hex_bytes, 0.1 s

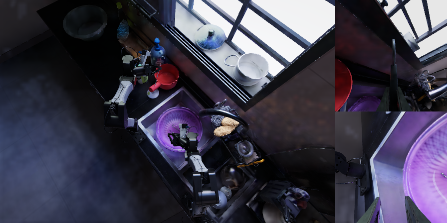R 23 1051 212, -68 47 56, 66 73 19, 38. L -49 814 561, 97 7 22, 19 -80 -57, 10. Camera 1101, 0 94 34, 100 0 0

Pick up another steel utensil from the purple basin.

7DA84F8257C07B37A59638B47A87D781F84986EF23
